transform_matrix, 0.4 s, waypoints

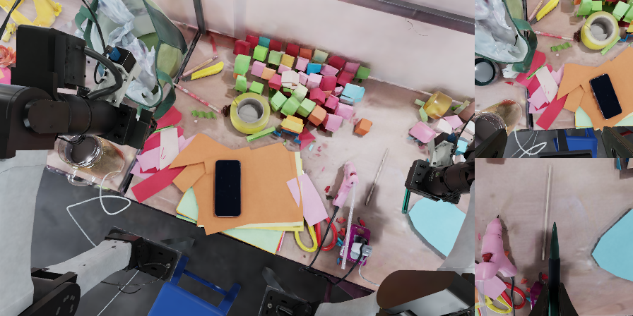R 392 -365 149, 11 0 -99, -5 -100 0, 10. L 275 266 304, 42 -3 -91, -4 -100 2, 92. Camera 144 1 768, 26 9 -96, 34 -94 0
right matrix: 0.992 -0.051 0.111 0.392 -0.051 -0.999 -0.001 -0.365 0.111 -0.004 -0.994 0.149; gripper: 0.010
left matrix: 0.908 -0.041 0.417 0.275 -0.029 -0.999 -0.034 0.266 0.418 0.019 -0.908 0.304; gripper: 0.092

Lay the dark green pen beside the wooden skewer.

right matrix: 0.986 -0.044 0.158 0.427 -0.043 -0.999 -0.007 -0.403 0.158 0.000 -0.987 0.076; gripper: 0.000
left matrix: 0.908 -0.041 0.417 0.275 -0.029 -0.999 -0.035 0.266 0.418 0.019 -0.908 0.304
